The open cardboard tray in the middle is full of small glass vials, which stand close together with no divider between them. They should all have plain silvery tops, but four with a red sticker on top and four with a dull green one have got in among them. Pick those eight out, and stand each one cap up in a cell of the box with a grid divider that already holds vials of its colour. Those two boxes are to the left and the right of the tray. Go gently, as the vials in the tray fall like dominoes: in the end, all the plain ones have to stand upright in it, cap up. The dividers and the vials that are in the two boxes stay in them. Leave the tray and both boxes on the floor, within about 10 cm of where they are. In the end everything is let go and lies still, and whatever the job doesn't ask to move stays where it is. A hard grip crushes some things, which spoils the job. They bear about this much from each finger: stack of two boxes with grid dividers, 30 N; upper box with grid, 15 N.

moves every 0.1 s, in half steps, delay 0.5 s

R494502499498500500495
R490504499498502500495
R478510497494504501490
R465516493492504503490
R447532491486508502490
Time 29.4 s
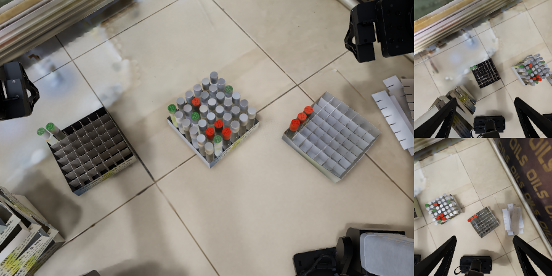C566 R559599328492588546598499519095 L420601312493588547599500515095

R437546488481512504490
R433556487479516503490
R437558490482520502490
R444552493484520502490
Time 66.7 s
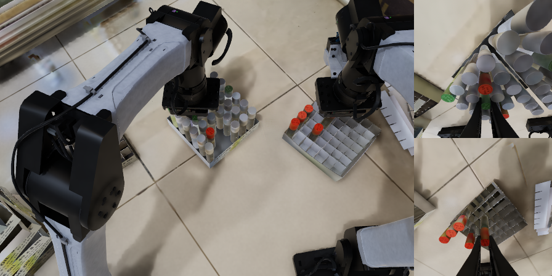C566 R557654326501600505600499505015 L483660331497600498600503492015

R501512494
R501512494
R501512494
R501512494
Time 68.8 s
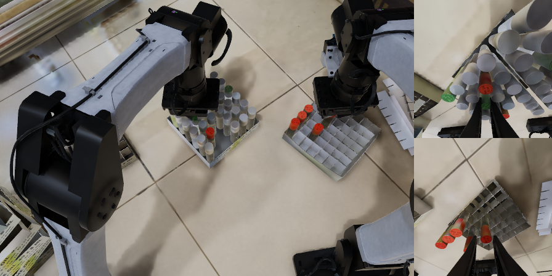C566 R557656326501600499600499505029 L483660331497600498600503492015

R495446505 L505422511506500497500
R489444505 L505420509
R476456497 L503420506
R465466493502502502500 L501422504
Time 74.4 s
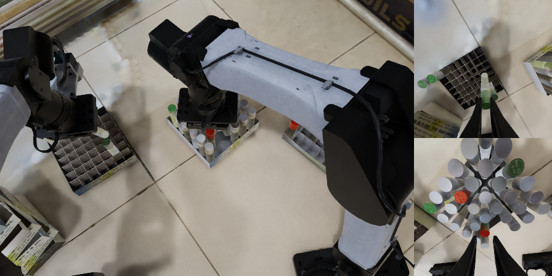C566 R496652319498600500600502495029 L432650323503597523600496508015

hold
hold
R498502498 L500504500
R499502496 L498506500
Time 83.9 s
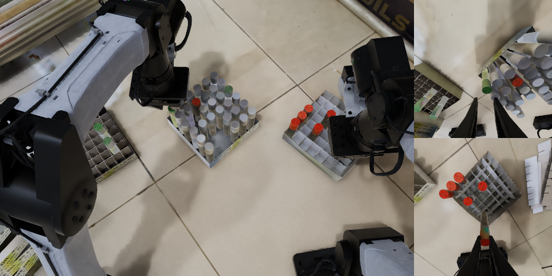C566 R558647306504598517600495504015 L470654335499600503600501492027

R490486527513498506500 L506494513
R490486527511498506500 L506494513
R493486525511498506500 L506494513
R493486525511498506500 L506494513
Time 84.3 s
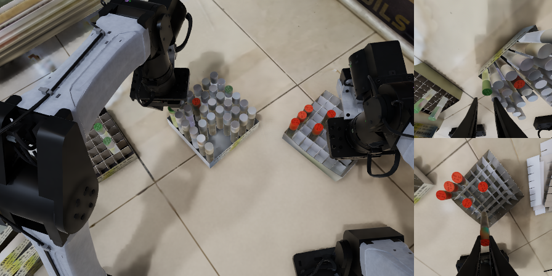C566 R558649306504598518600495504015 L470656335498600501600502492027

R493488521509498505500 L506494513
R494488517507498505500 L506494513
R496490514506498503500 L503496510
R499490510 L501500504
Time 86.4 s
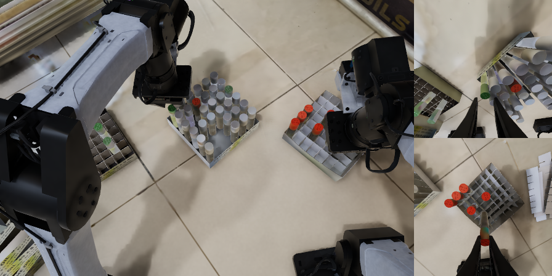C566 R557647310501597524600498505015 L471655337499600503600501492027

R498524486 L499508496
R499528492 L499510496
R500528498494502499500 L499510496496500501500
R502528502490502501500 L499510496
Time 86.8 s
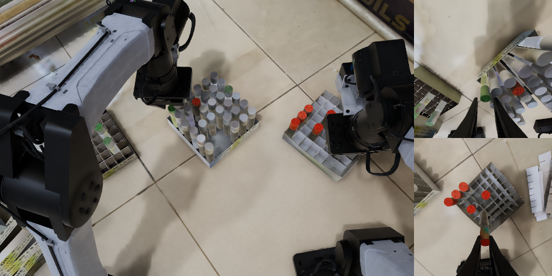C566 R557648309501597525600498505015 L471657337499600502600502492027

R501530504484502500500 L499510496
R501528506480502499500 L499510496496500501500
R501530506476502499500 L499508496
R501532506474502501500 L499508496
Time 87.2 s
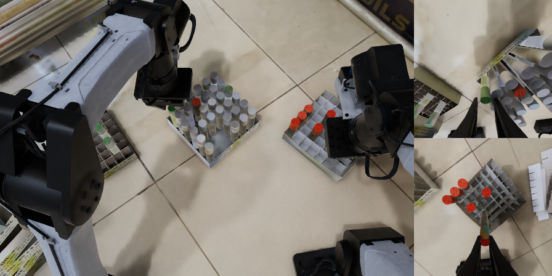C566 R557649308501597524600498506015 L471658337498600501600502492027

R501536506474502501500 L501504496
R502536502480500499500
R502540502482500500500 L500502498498500500495
R502544502480500499500 L498502498498500500495
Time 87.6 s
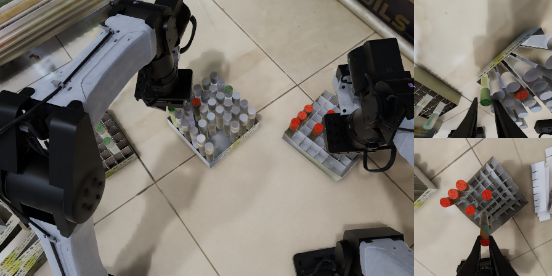C566 R557650310501598517600498506015 L471659337498600500600502492027

R501548504482500500500 L498502498498500500490
R501546504484500500500 L498500498498500500490
R500546502490500499500 L498498498498500500490
R500546500490500499500 L498498498498500500493
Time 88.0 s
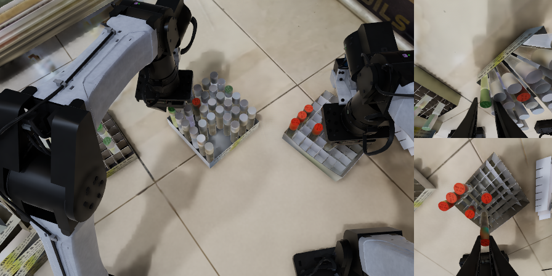C566 R557650311501600508600499505015 L471659336498600499600502492026

R500546500492500499500 L498498498498500500495
R500546500492500499500 L500498498498500500495
R500546500492500499500 L500498498500500500505
R500546500492500499500
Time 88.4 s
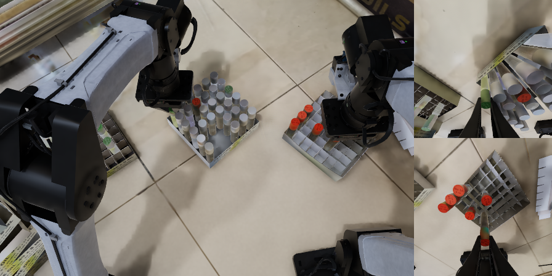C566 R557650312501600504600499506015 L471660336498600499600502492015

R500546500492500499500
R500546500494500499500
R500546498492500499500
R500546500492500499500
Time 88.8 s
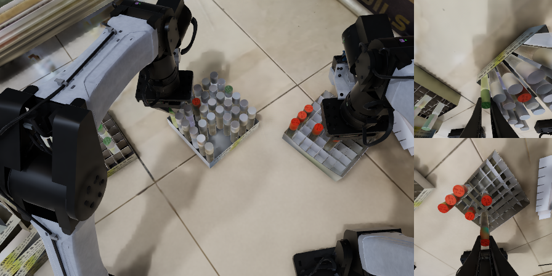C566 R557650312501600504600499506015 L471660336497600498600503492015

R500546498492500499500
R500546500494500499500
R500546500494500499500
R500500500500500500500 L500500500
hold
R500506500
R500506500
R500506500
R500500500
R500492500
R500482498500500500500
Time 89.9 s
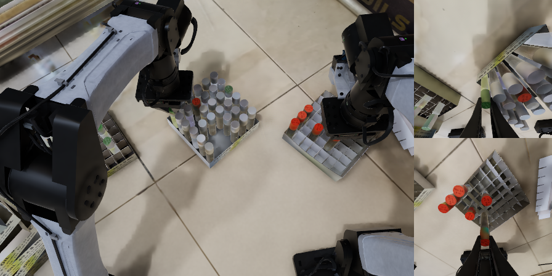C566 R557649312501600503600499506015 L471660336497600498600503492015

R501474494502500500500
R500474482506500499500
R502472472512500500500
R500478468520500499500
R501494464520500499500
R500512468514502498500
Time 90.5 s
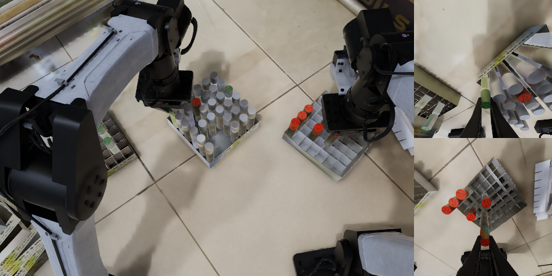C566 R557647314501600506600499506015 L471660336497600498600503492015

R501518480510502497500
R499522492
R501524496
R501520496
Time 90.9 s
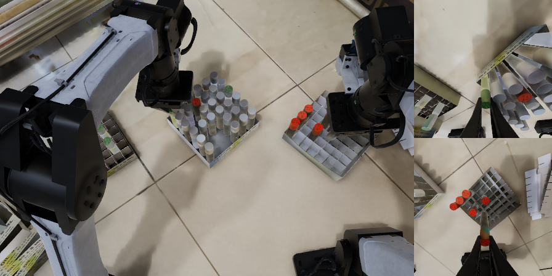C566 R557642311500598518600499505015 L471660336497600499600503492015

R501520496
R501522494
R503520492
R503518492
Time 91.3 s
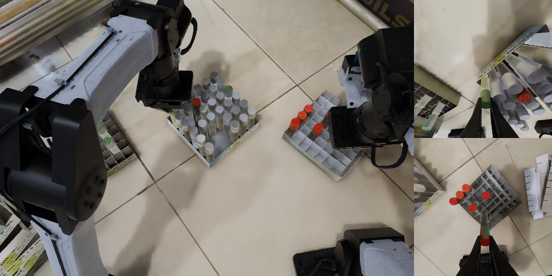C566 R557644309500597522600499506015 L471660336497600499600503492015

R503512494
R503512494
R503510492
R503510492
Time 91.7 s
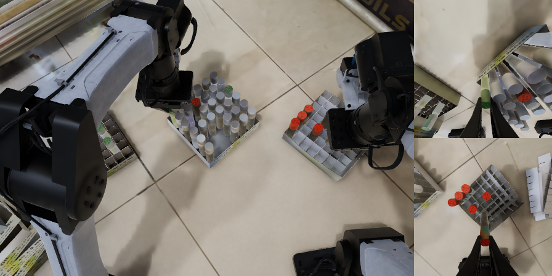C566 R557646309500597522600499506015 L471660336497600499600503492015

R501510490
R501510490
R501510492
R503504496
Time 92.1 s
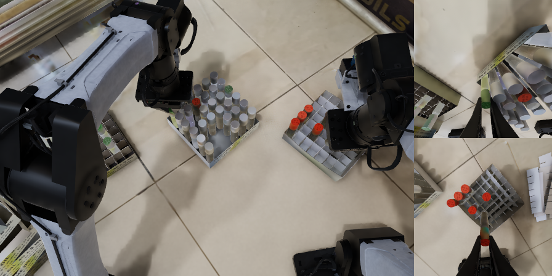C566 R557646310500597523600499506015 L471660336497600499600503492015

hold
hold
hold
hold
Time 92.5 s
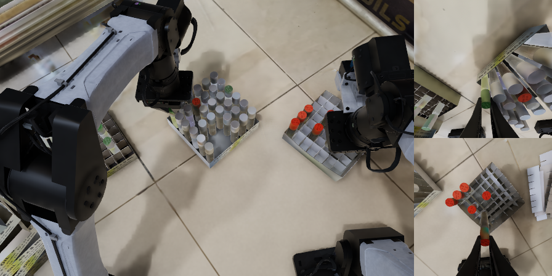C566 R557647309501597522600498505015 L471660336497600499600503492015

R498498502
R497498506500498502500
R497496508
R499496510
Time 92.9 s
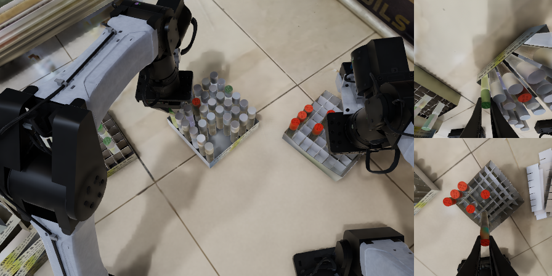C566 R557648309502598522600497505015 L471660336497600499600503492015

R497498508
R497500506
R497502506
R498506502
R498508502
R498512498
R498510498
R499508496
R499504494
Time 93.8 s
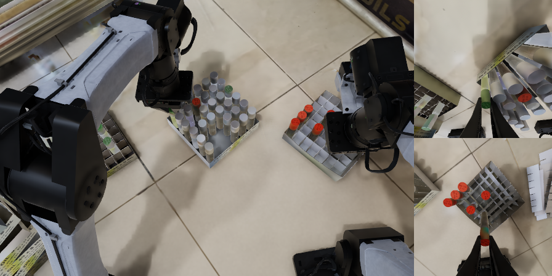C566 R557648309501597523600497505015 L471660336497600499600503492015

R497504490
R497504490
R498506488
R497508494
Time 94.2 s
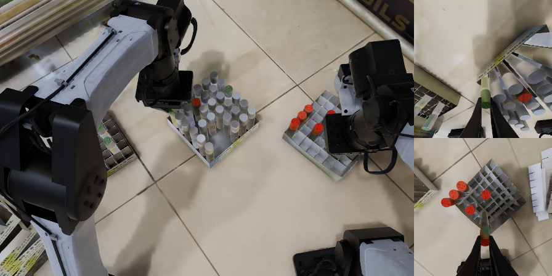C566 R557650309502598522600497505015 L471660336497600499600503492015

R497510496
R498514502
R499516506498500502500
R499514506
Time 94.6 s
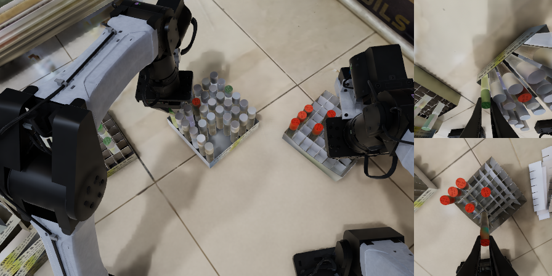C566 R557650308501597523600497505015 L471660336497600499600503492015

R499510506
R500506502
R500504502
R500506500
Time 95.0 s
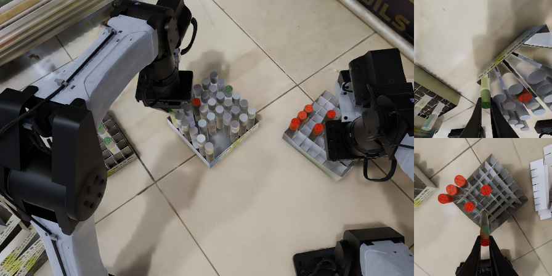C566 R557651307501597523600497505015 L471660336497600499600503492015

R500506500
R500504500
hold
hold
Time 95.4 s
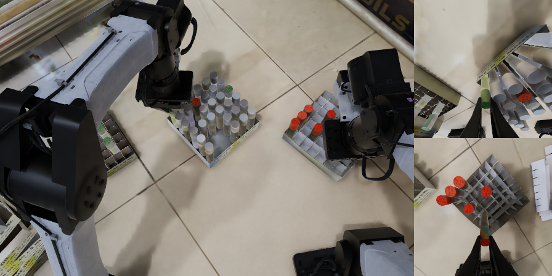C566 R557652308501597523600497505015 L471660336497600499600503492015

hold
hold
R499504504494500501500
R501510506488500500500
R501510510482498500500
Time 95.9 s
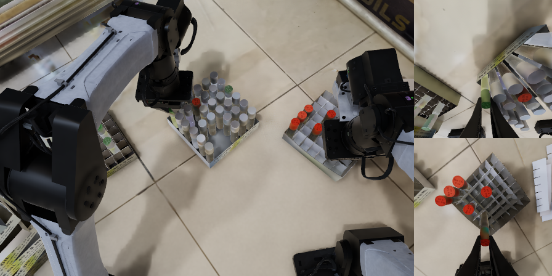C566 R557652308502598522600497505015 L471660336497600499600503492015

R500508512480498499500
R498506512480498499500
R499504510480498501500
R499498506486498502500
R499498504486498500500
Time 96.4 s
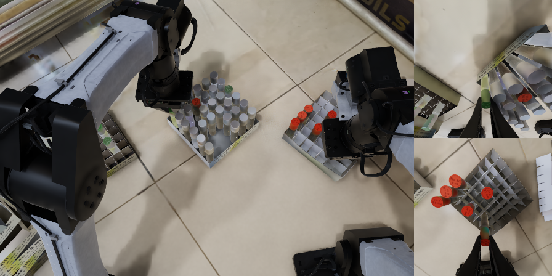C566 R557654309501599517600498504015 L471660336497600499600503492015

R497496504486498500500
R497498506488498500500
R497498506490498501500
hold
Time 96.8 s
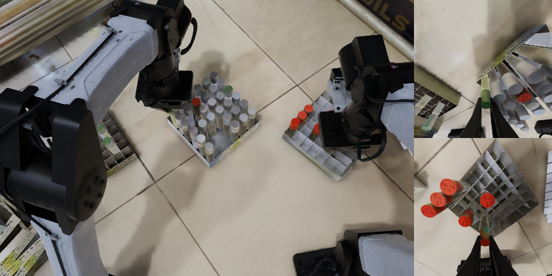C566 R557657311501600506600499505015 L471660336497600499600503492015

hold
hold
hold
hold
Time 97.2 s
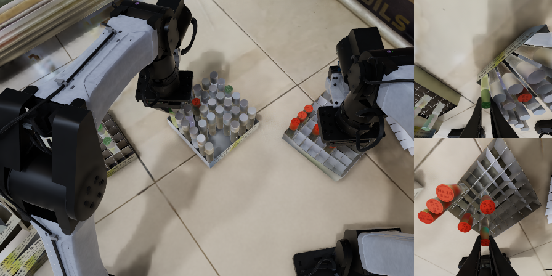C566 R557657312501600500600499505015 L471660336497600499600503492015

hold
hold
hold
hold
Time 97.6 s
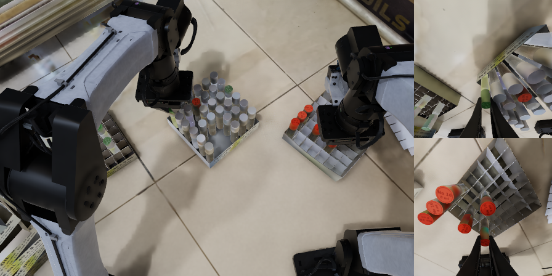C566 R557657312501600499600499505015 L471660336497600499600503492015

hold
hold
hold
R502498500502500500515 L500496500
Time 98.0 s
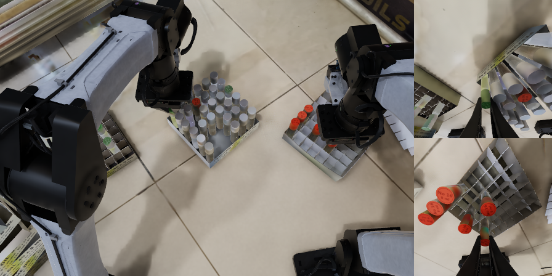C566 R557657312501600499600499505015 L471660336497600499600503492015

R502500500502500500515 L500494500
R502500500502500498510 L500484498
L498474498
R502492498 L498460498
R502484498 L498444498
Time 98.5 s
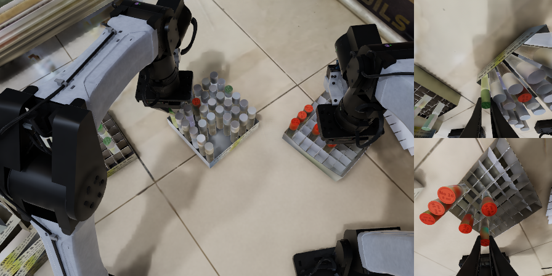C566 R557657312500600499600500506020 L471660336497600499600503492015

R502468500 L500430500
R502454500 L500424498
R496450497 L499420492
R491454493 L497418490
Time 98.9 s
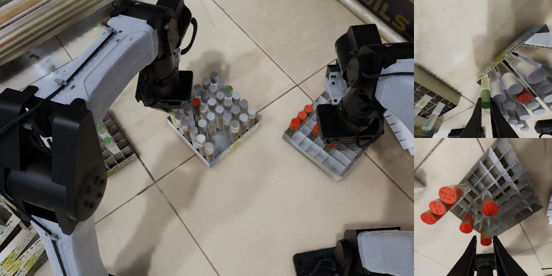C566 R557657312500600499600500506029 L471659336497600498600503492015

R477470493 L496420487
R462482497496504499500 L494422485
R443492507496506501500 L487430478498500502500
R434500513496508501500 L482434471500498500500
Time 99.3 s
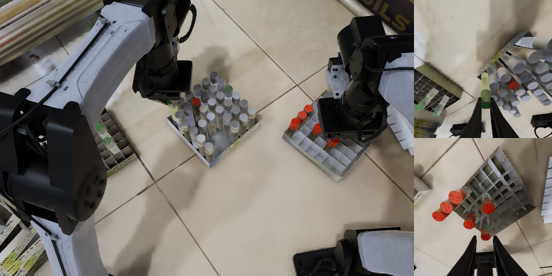C566 R557651314500600501600500506029 L471651338498600500600502492015

R423504520496510501500 L470442466500496500500
R418504523498512502500 L460436466506494499500
R430502523498514502500 L457438472508494497500
R428504523500514502500 L446456467508494497500
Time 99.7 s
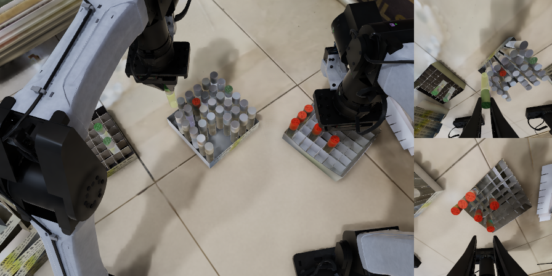C566 R551647315499600502600500508029 L472638338499600503600502492015

R426504524500516500500 L439474462508494497500
R428504523500514500500 L442486464508494499500
R428504527500514500500 L437486471514494498500
R430506527500514502500 L435488475519494496500
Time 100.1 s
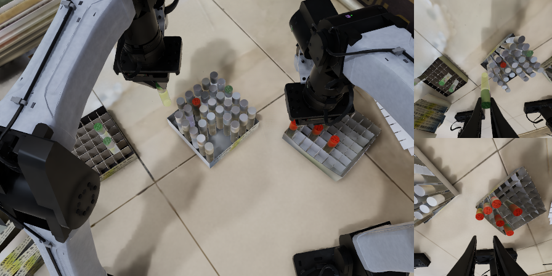C566 R539647319499600501600501508029 L467631335499600505600501495015

R428506525500512502500 L429492474519494496500
R424508522500510500500 L427492476519494494500
R422506524500510500500 L426494478521494495500
R426506523500510500500 L432498477519496496500
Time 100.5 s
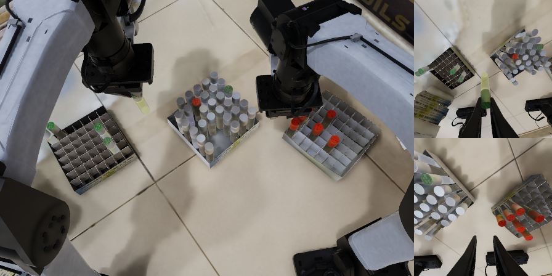C566 R527646323498600501600502505029 L457629327499600508600501501015

R424508522500512500500 L436504479517498496500
R425508520498512500500 L440508484515500496500
R433510515498510500500 L451510489512500498500
R435510516496510497500 L457520490512502498500
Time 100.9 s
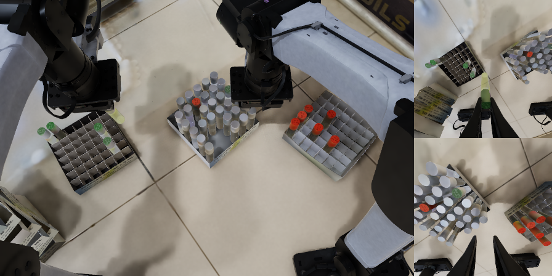C566 R515647328496600502600504503029 L444629321500599514600498510015

R436512514496510497500 L461530493512502498500
R438512514496510497500 L466542496510502497500
R449516507497508496500 L473544503510504497500
R472514498495508495500 L488528513510506499500
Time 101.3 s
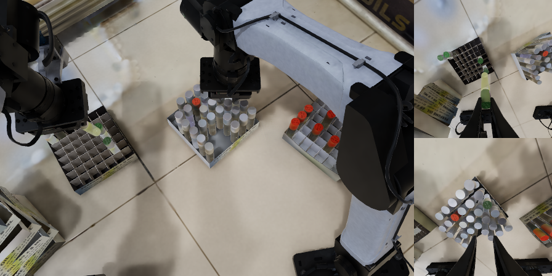C566 R502646333494600504600506501029 L433632314501598518599496516015

R485518494493506493500 L494522517510506499500
R493522493493506493500 L497518520510506501500
R493526495493504493500 L498524514508506501500
R493524493495504493500 L498516512506506501500
